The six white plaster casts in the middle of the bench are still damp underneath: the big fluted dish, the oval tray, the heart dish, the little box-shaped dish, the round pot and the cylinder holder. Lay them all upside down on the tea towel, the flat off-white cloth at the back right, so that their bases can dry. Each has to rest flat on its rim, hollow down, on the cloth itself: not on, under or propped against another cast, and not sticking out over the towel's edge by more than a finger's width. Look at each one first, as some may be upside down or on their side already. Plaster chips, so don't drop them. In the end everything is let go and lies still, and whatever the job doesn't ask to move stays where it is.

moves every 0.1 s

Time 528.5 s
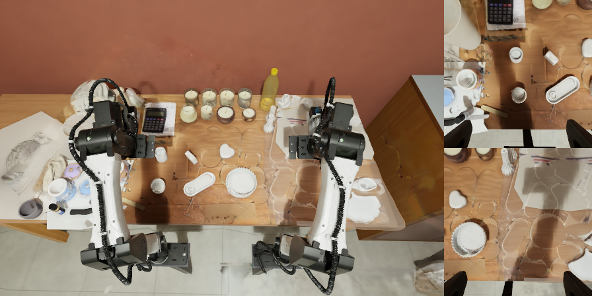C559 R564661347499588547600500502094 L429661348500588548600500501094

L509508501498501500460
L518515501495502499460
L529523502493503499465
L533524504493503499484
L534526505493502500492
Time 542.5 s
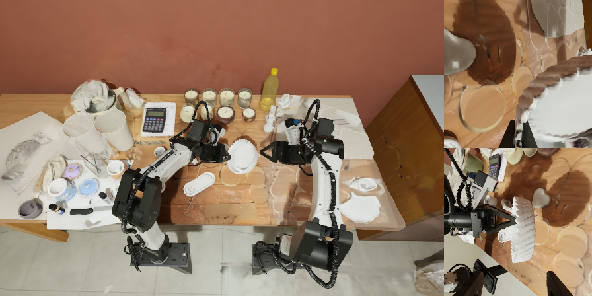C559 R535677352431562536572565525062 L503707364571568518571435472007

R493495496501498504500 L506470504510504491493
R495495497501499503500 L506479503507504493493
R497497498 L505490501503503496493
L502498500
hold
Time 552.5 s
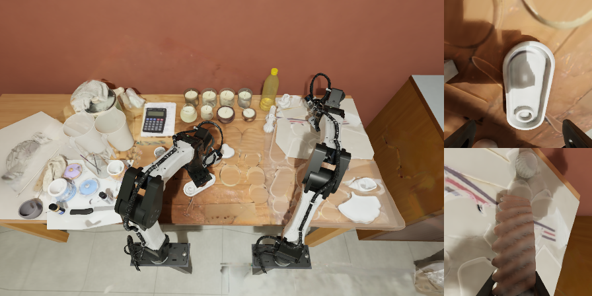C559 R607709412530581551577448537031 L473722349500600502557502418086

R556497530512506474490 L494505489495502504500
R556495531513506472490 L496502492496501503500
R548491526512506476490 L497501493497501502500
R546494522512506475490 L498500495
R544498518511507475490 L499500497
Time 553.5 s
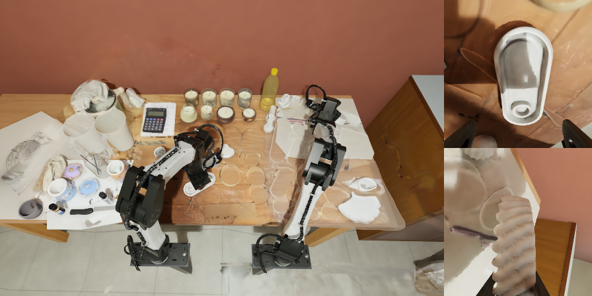C559 R624717426558555560544417533031 L471723347496600498556501417086

R526496501509508483490
R524497499510508483490
R522497498510507482490
R521496498511507482490
R519495497511507482490
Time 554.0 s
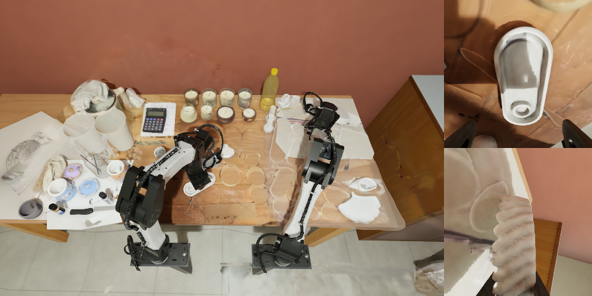C559 R627720428565543562530410530031 L471723347496600498556501417086

R517494496511508483490
R516492495510508486490
R515489494509508490490
R514488493509508493490
R513487493509508495490
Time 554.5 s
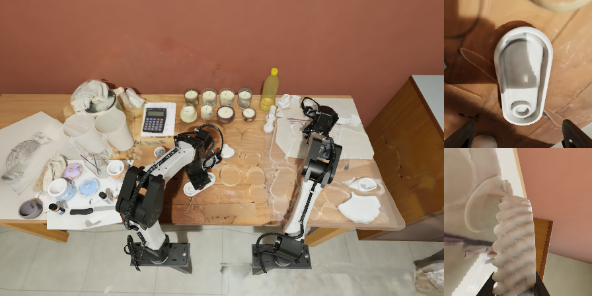C559 R629721428569535563521407529031 L471723347496600498556501417086

R513489493508508496490
R512490492508508496490
R511490494508506497490
R508490497507505497490
R505489500507503498490
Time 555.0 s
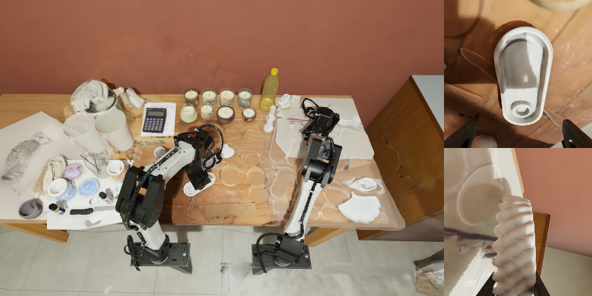C559 R630721426573532560520406526031 L471723347496600498556501417087

R503490501506501499490
R501493502504500500490
R500497501
hold
hold
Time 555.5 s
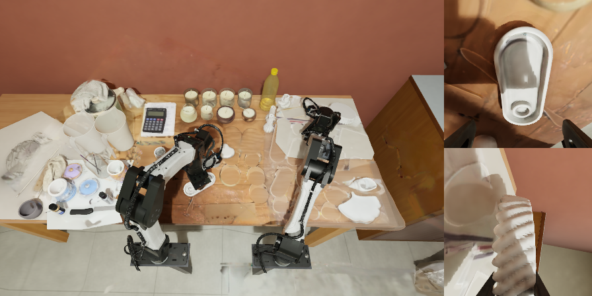C559 R631718426575528561518404521031 L471723347496600498556501417087

hold
R500506500 L501509499
R500510500 L502518497
R500511500 L502517499
R500514500 L504517503
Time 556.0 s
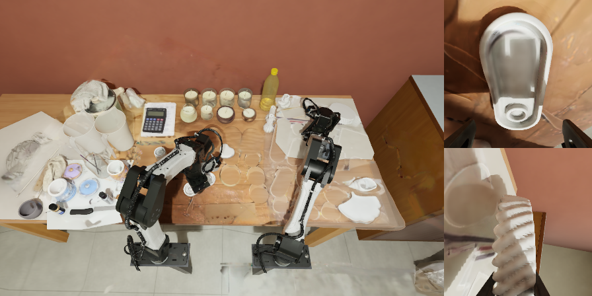C559 R631720426575528561519404521031 L470727344495600496556499417087

R500515500 L506515506503499498500
R500514500 L505516505503499499500
R500511500 L505513505
R500508501 L505511506503499499500
R500506501 L505510506503499499500
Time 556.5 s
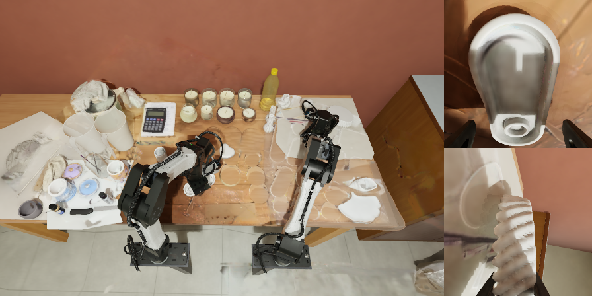C559 R631724426575528560519404521031 L470732344495600497555500417087

R500505501 L504511505
R500505501 L504510505
R500504501 L504509505
R500504501 L504508505
R500504500 L504506505
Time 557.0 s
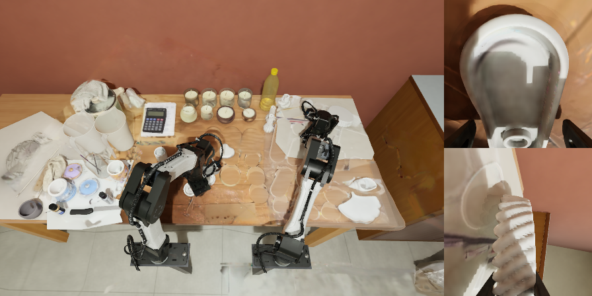C559 R631724426575528561519404521031 L470735344495600497555500417087

R500504501 L504504504
R500504500 L504503504
R500504500 L504502504
R500503500 L504502503
R500503500 L504502503
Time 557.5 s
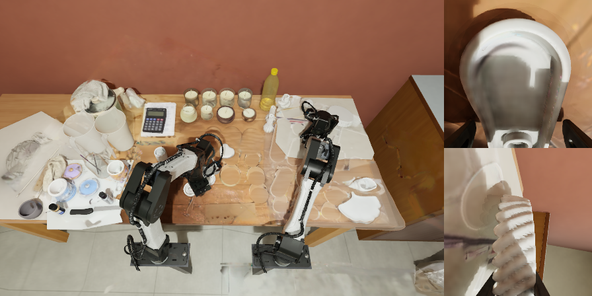C559 R631724426575527561519404520031 L471735345496600498555500417087

R500503500 L503502503
R500503500 L501501502
R500503500
R500503500
R500503500
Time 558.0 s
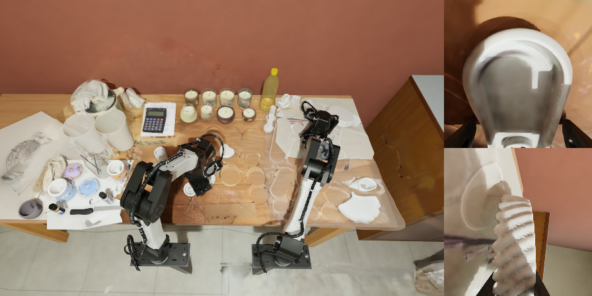C559 R631724426575527561519404520031 L471736345496600498556501417087

R500502500
R500503500
R500503500
R500503500
R500502500
R500502499
R500502500
R500502500
R500502500
R500502500
R500502500
R500502500
R500502500
R500502500
R501500500498500501514 L500500500500500500460
R501498501497500503509 L500500500500500500460
R502501501493500507513 L500500500500500500480
R502500502492500510505 L500500500500500500487
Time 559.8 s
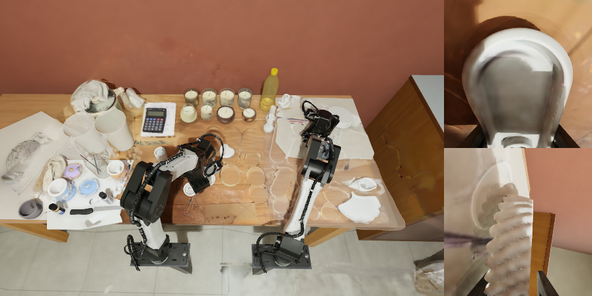C559 R632726427573534559522406526045 L471736345496600499556501417060

R502500502491501512509 L500500500500500500487
R501503501490501513505 L500500500500500500487
R499507499489501514500 L501490501501501498490
R498512497489501514500 L503480502503502497490
R495515494490501511500 L505473504509504493490
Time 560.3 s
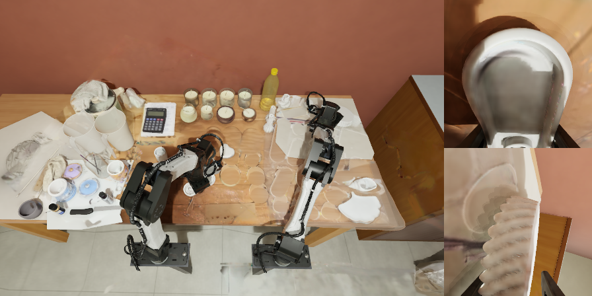C559 R633726428567550555535413535051 L471735345496600499556502417060

R494514492492501508500 L508467507515507489490
R492509491495501505500 L512466509520508485490
R492502493498501503500 L517470512522510483490
R490498492 L522473517522510482490
R488498490 L526472522523511481490
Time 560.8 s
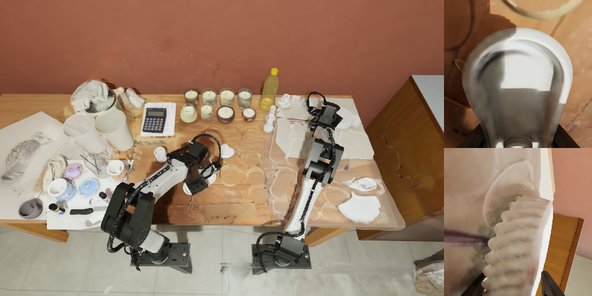C559 R632729427565554553539416538051 L473726345510598517550510414060

R485498487 L529471526525511480490
R483498485498500502500 L531469527527511479490
R481497483497500502500 L533468529527512479490
R480496482497500501500 L536466531528512479490
R473486479497500504500 L537465532528512479490
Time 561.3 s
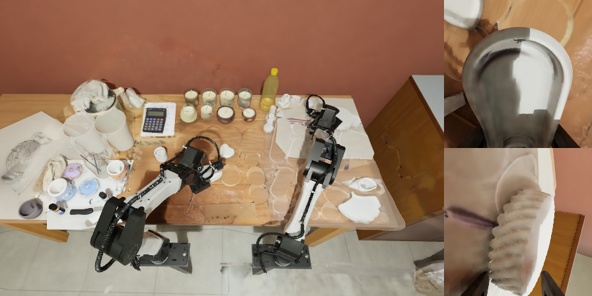C559 R630729422565555552540416537051 L480722349529589536544521413060

R465476477497500506500 L536464531528511479490
R465472480498500507500 L533464529525510481490
R463466481500501513500 L535460530527510481490
R463462482502502518500 L537458531529511480490
R460462478501503523500 L540456531531512478490
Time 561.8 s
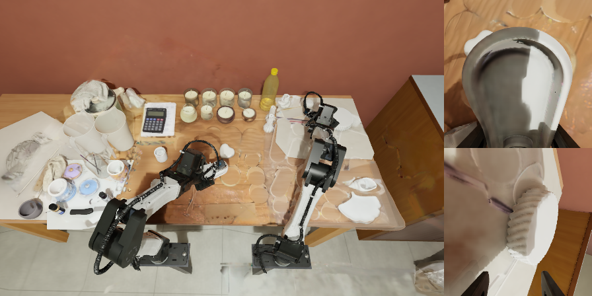C559 R622725417559563550550422539051 L487719353543577547542529414060

R456464474500503526500 L542454531533513477490
R451468472499504527535 L543452531533514477490
R447469471498504527535 L542453529533514478490
R456474477499503521518 L535454523528512482490
R456472477498503520500 L533452521528511482490
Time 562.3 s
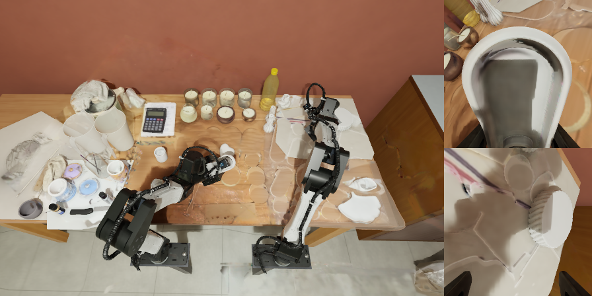C559 R609717408540579547574442535085 L497714360561553558541541419060

R455470476498504520500 L532450520529511482490
R459469478499504517500 L528455517526511483490
R456464477499504518500 L527455515527511483490
R454462475499505519500 L528451514528511482490
R457465476499504517500 L525452512527510483490
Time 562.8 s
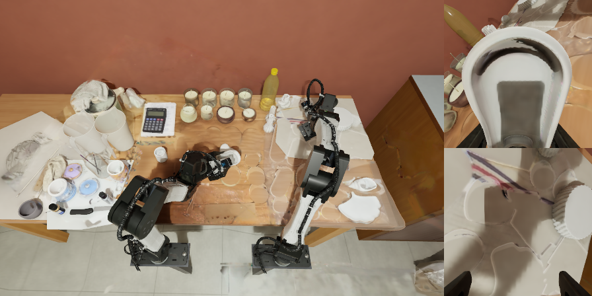C559 R598712402524588542587461531085 L503710365571534561541550424060

R454465474498504518500 L524451510527510483490
R452466472497505519500 L524448509528511482490
R456468473497505517500 L523450508526510482490
R453467471496505517500 L521450507525509483490
R451467469495506518500 L519447506525509484490
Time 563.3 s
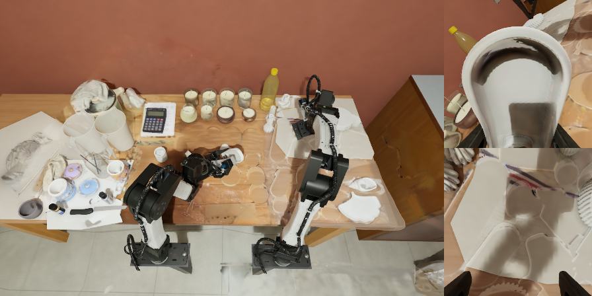C559 R586706396509592537595481525085 L508708367578517560543555428060

R455469471495505517500 L518447506523508485490
R453469469495505518500 L515450504520507488490
R452469466494506519500 L512455503517505490490
R456471468494505517500 L510460501515505491490
R454470468493506517500 L509463501513505492490
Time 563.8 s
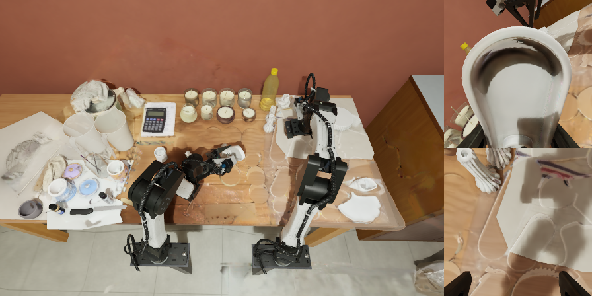C559 R573701390492595532598502518085 L509704368580508559544559432060

R452469466493507519500 L509465501513504493490
R457473468493506516500 L509467502512504493490
R455472466492506517500 L507470502511503494490
R453472465491507519500 L505478500508502495490
R460474469493506516500 L502487499505501497490
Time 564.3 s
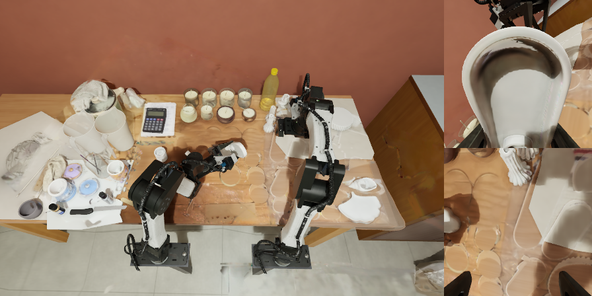C559 R561697384477594526597522507085 L511696368583499556545562436060

R458473468491506517500 L501493499503501498490
R455473466490507518500 L500497500
R451473464488509521500
R449473462486509522500 L499501502
R452475462485510523500 L499502502
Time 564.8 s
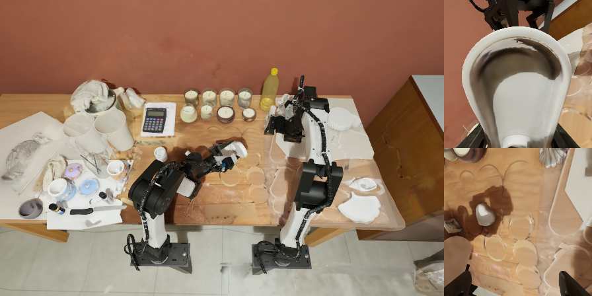C559 R548693379459589520590543493085 L512695367583496555545563437060

R454478462483510523500 L499502501
R457482464482510523500 L499503501
R458484464480510522500 L499502501
R467486468484507517500 L499502501
R469486470484506517500 L499502501
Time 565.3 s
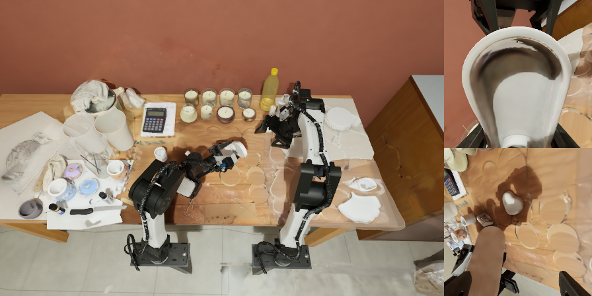C559 R537691374442580514576560474085 L512695367583496555545563437060

R471488470484506517500 L499502501
R474489471486505514500 L499502501
R475490472485505514500
R476488475485505514500
R476488476486505514500
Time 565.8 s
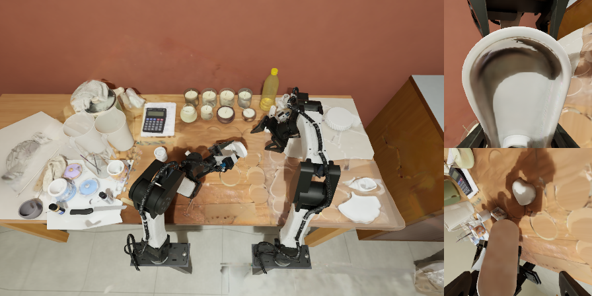C559 R532691372432573511564566461085 L512695367583496555545563437060

R477491476484505515500
R477493476482505516500
R479492478484504515500
R481494480484504514500
R483497481483504513500
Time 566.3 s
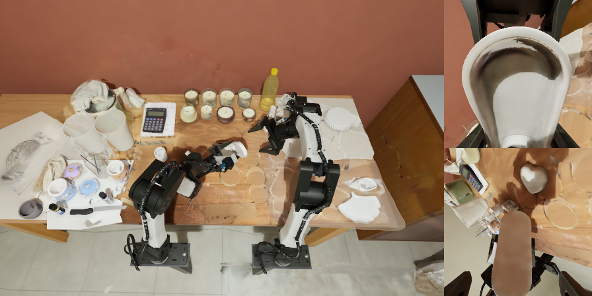C559 R527690369422562509550569448085 L512695367583496555545563437060

R486498482486502510500
R488499483488501507500
R490499483490500505500
R491499483491499504500
R491500483491499504500
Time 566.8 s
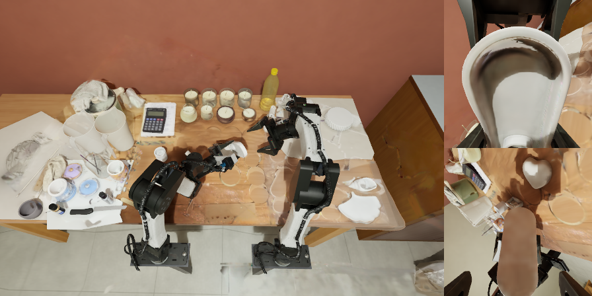C559 R526690369420559508545569444085 L512695367583496555545562436060

R491500483492499504500
R492499484493499503500
R494497488495499502500
R496495492
R498495495
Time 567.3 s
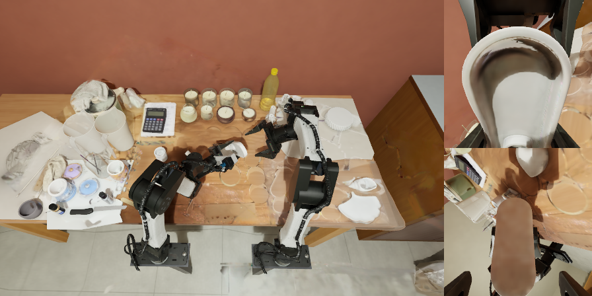C559 R524691365418557503543566439085 L512695367583496555545562436060

R499496498
R500496499
R500497499
R500497499
R500497500
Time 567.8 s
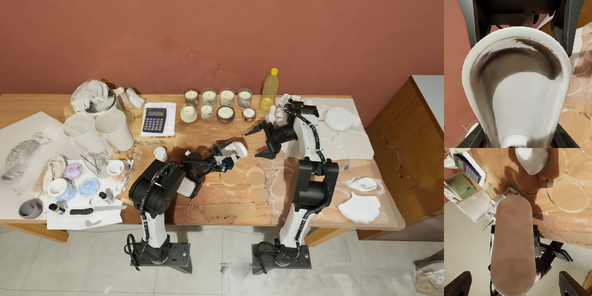C559 R524691365418557503543566439085 L512695367583496555545562436060

R500498500
hold
hold
hold
R492505501
R484509501
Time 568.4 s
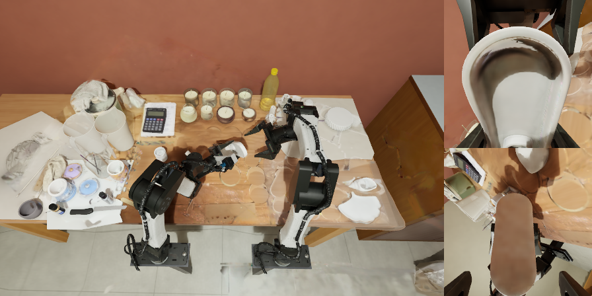C559 R522691364418557502544565438085 L512695367583496555545562436060

R484509503
R486508507
R489508510504502499500
R489508509503502499500
R491506509504502499500
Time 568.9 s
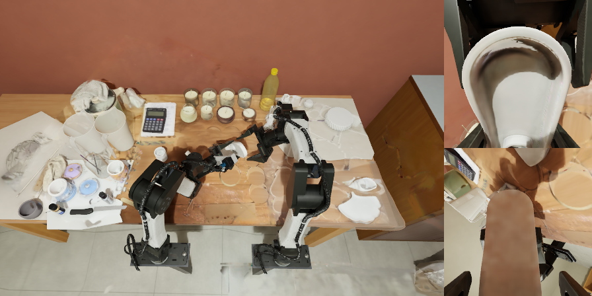C559 R516694362418557500544564437085 L512695367583496555545562436060

R493505510504501499500
R495505510504501499500
R495506510504501499500
R495507508504501499500
R495507508504501499500
